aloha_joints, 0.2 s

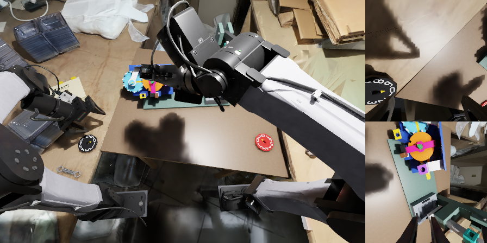R joints 42 85 87 -56 18 -45, 311 -15 249, 60 14 -78, 79 -20 58, 19. L joints 28 100 73 -68 22 -5, 282 315 79, 8 -37 -92, 56 -75 35, 89. Camera 32 10 599, 41 -4 -91, -6 -100 1
[0.491, 1.753, 1.270, -1.187, 0.388, -0.091, 0.97, 0.739, 1.479, 1.510, -0.985, 0.319, -0.785, 0.21]

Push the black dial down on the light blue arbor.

[0.499, 1.678, 1.235, -1.155, 0.254, -0.038, 0.97, 0.636, 1.406, 1.493, -1.078, 0.230, -0.778, 0.21]
